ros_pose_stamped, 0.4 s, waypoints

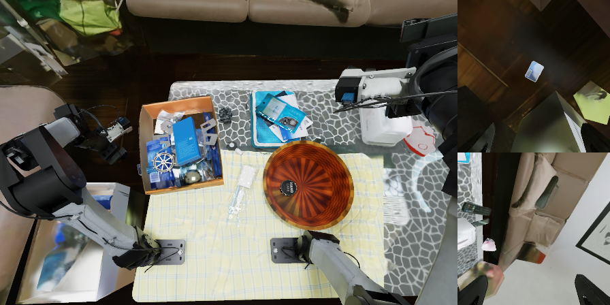R 314 -283 466, 90 -16 -41, 44 29 85, 92. L 352 406 -18, 19 -11 -97, -70 -71 -6, 91. Camera 54 1 736, 34 -1 -94, -1 -100 1
right_pose: {position: {x: 0.3138, y: -0.2834, z: 0.4661}, orientation: {x: 0.532, y: 0.650, z: 0.266, w: 0.472}}
right_gripper: {position: 0.0920}
left_pose: {position: {x: 0.3524, y: 0.4063, z: -0.0178}, orientation: {x: 0.917, y: -0.382, z: 0.112, w: 0.015}}
left_gripper: {position: 0.0914}

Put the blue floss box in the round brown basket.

right_pose: {position: {x: 0.3139, y: -0.2834, z: 0.4661}, orientation: {x: 0.532, y: 0.651, z: 0.266, w: 0.472}}
right_gripper: {position: 0.0922}
left_pose: {position: {x: 0.3653, y: 0.4174, z: -0.1761}, orientation: {x: 0.851, y: -0.507, z: 0.121, w: 0.068}}
left_gripper: {position: 0.0920}
